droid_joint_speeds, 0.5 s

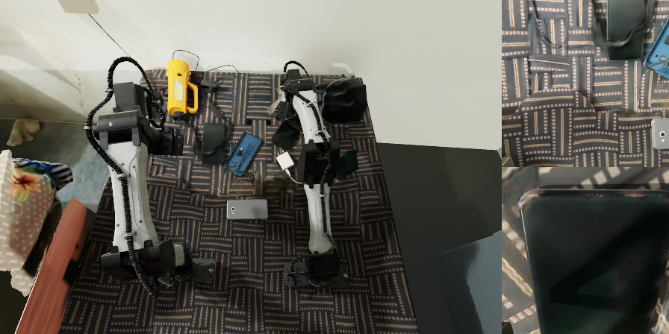R joints 9 146 146 -78 6 40, 531 -137 96, 22 -7 -97, -50 -86 -6, 93. L joints 13 77 98 -84 7 11, 274 250 312, 46 -2 -89, 0 -100 2, 94. Camera -132 13 932, 49 0 -87, 4 -100 2

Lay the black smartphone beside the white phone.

[0.00, 0.02, -0.09, 0.07, -0.01, 0.00, 0.00, 0.00, 0.00, 0.00, 0.00, 0.00, 0.00, 0.00]
